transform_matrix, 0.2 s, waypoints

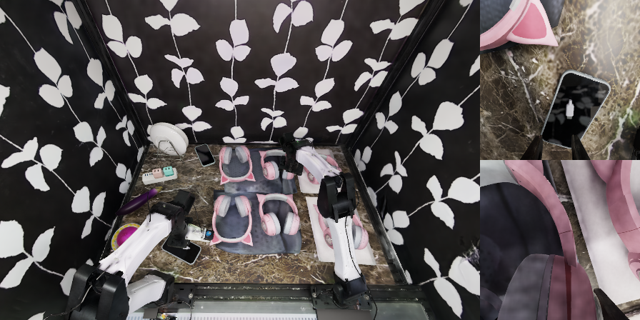R 512 -198 70, 29 -17 -94, -33 -94 6, 57. L 177 251 85, 7 -3 -100, -99 11 -7, 30. Camera -109 58 897, 64 -1 -77, 0 -100 2
right matrix: 0.898 -0.332 0.289 0.512 -0.295 -0.941 -0.165 -0.198 0.327 0.063 -0.943 0.070; gripper: 0.057
left matrix: -0.111 -0.991 0.068 0.177 -0.994 0.110 -0.025 0.251 0.018 -0.070 -0.997 0.085; gripper: 0.030

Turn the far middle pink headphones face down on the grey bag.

right matrix: 0.898 -0.332 0.287 0.512 -0.295 -0.941 -0.166 -0.198 0.325 0.064 -0.944 0.070; gripper: 0.017
left matrix: -0.106 -0.994 0.002 0.163 -0.994 0.106 0.005 0.258 -0.005 -0.002 -1.000 0.079
